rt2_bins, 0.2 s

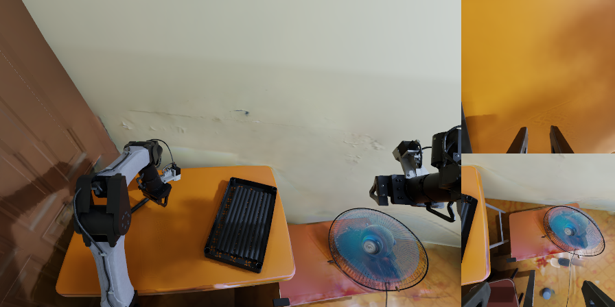R 283 -353 310, 49 -1 -87, 0 -100 1, 92. L 367 311 62, -10 -11 -99, -48 -87 15, 23. Camera -85 34 819, 68 4 -73, 6 -100 0

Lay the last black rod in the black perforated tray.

0 128 128 128 128 128 128 0 128 146 124 133 126 121 194
